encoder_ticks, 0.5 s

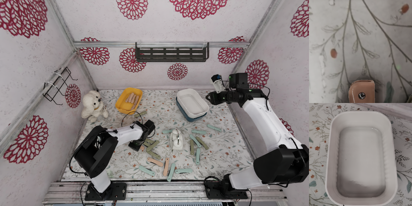R joints 0 90 90 -47 -15 -15, 423 -263 272, 65 25 -71, 35 -94 0, 35. L joints -38 101 58 -49 -19 -103, 249 184 17, 15 30 -94, 90 -43 0, 43. Camera -58 64 792, 64 -1 -77, -1 -100 1
2046,3075,3073,1514,1873,1875,35,1613,3202,2707,1492,1831,875,43

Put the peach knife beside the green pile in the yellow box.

2046,3075,3073,1514,1873,1875,35,1614,3209,2714,1487,1831,873,0
